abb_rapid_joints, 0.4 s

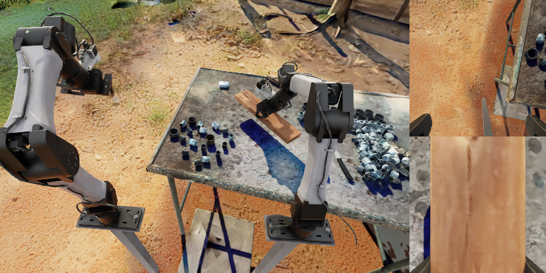R joints 3 117 93 -43 -14 -32, 476 -241 88, 35 27 -90, 60 -80 -1, 76. L joints 13 77 100 -85 6 11, 274 355 316, 47 1 -88, 0 -100 -1, 92. Camera -270 -23 745, 66 4 -75, 7 -100 0
T_ROB_R: MoveAbsJ [3.2,117.1,92.6,-42.8,-14.3,-31.8], vmax, fine, tool0;
T_ROB_R: g_MoveTo 76.0;
T_ROB_L: MoveAbsJ [12.6,76.5,99.6,-84.6,5.8,11.0], vmax, fine, tool0;
T_ROB_L: g_MoveTo 92.0;

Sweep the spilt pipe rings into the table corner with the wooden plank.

T_ROB_R: MoveAbsJ [3.2,117.7,92.0,-40.5,-15.0,-32.1], vmax, fine, tool0;
T_ROB_R: g_MoveTo 50.1;
